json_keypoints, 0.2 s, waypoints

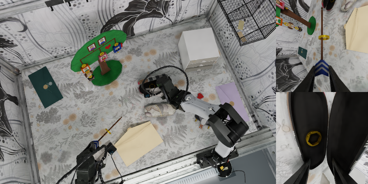R 426 -165 36, 65 -3 -76, 76 -1 66, 55. L 205 232 191, 67 -19 -71, -72 -38 -58, 31. Camera 116 69 1112, 27 -9 -96, -31 -95 0
{"right": {"points": [347.6, -160.9, 126.4, 397.9, -164.2, 11.3, 454.4, -165.0, 60.2]}, "left": {"points": [124.4, 254.9, 276.0, 186.9, 221.8, 175.7, 223.8, 241.5, 205.3]}}

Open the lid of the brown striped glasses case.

{"right": {"points": [347.9, -160.8, 126.6, 397.7, -164.2, 11.1, 454.7, -164.9, 60.3]}, "left": {"points": [124.4, 254.9, 276.2, 198.1, 227.7, 184.9, 212.5, 235.4, 196.5]}}
